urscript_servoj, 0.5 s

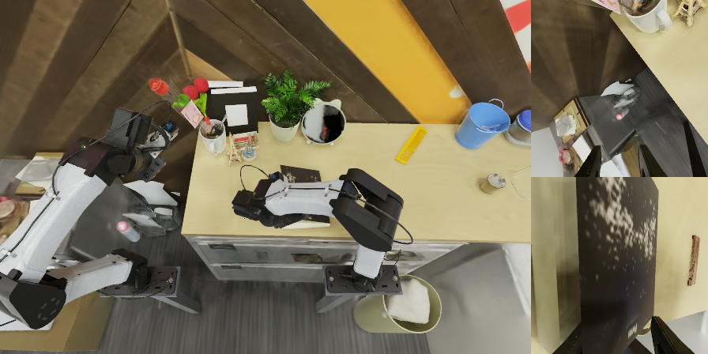R joints 64 102 62 -67 34 56, 188 -140 69, 40 -47 -78, 12 -82 56, 52. L joints -22 64 67 -61 -17 25, 267 254 236, 57 8 -82, -54 -72 -45, 34. Camera -158 -46 875, 49 0 -87, -1 -100 -1
servoj([1.1228, 1.7840, 1.0752, -1.1770, 0.6012, 0.9718]) # right
rq_move(111) # right
servoj([-0.3805, 1.1194, 1.1697, -1.0728, -0.2920, 0.4423]) # left
rq_move(161) # left

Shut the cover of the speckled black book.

servoj([1.1828, 1.9263, 1.3689, -1.3617, 0.6218, 1.0839]) # right
rq_move(113) # right
